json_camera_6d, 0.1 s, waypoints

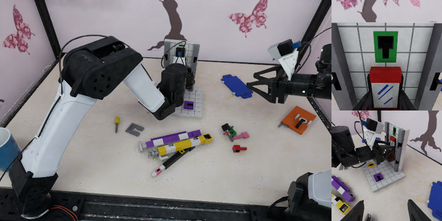R 256 -85 607, -77 -18 61, 59 -55 59, 59. L 51 -162 774, 13 -69 71, 99 11 -8, 39. Camera 543, 3 -72 -69
{"right": {"position": [0.256, -0.085, 0.607], "rotation": [-0.227, -0.819, -0.527, 0.593, -0.546, 0.592], "gripper": 0.059}, "left": {"position": [0.051, -0.162, 0.774], "rotation": [0.026, -0.717, -0.697, 0.991, 0.112, -0.078], "gripper": 0.039}}

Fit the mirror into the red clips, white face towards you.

{"right": {"position": [0.256, -0.084, 0.607], "rotation": [-0.227, -0.819, -0.527, 0.594, -0.545, 0.592], "gripper": 0.059}, "left": {"position": [0.049, -0.161, 0.774], "rotation": [0.027, -0.718, -0.696, 0.991, 0.110, -0.074], "gripper": 0.000}}
